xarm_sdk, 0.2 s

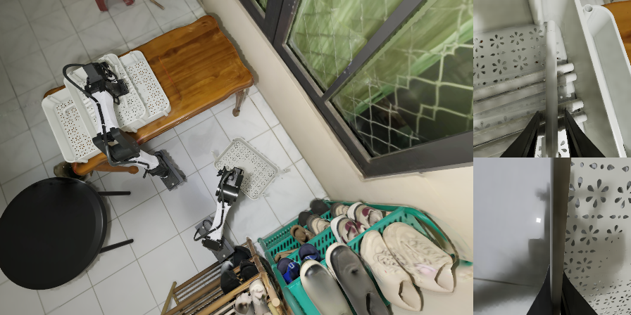R 267 -27 65, 4 16 -99, 97 21 7, 4. L 107 634 526, 19 51 -84, 95 -32 2, 33. Camera 236 -124 1402, 12 16 -98, 79 -62 0
right.set_servo_cartesian([267.5, -27.3, 64.5, 175.9, -8.2, 102.8])
right.set_gripper_position(36)
left.set_servo_cartesian([107.1, 634.4, 525.8, 178.5, -33.1, 71.9])
left.set_gripper_position(309)

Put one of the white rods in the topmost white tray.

right.set_servo_cartesian([263.2, -28.0, 57.5, 176.9, -9.2, 103.1])
right.set_gripper_position(0)
left.set_servo_cartesian([97.6, 629.8, 526.7, 179.7, -33.1, 71.8])
left.set_gripper_position(317)
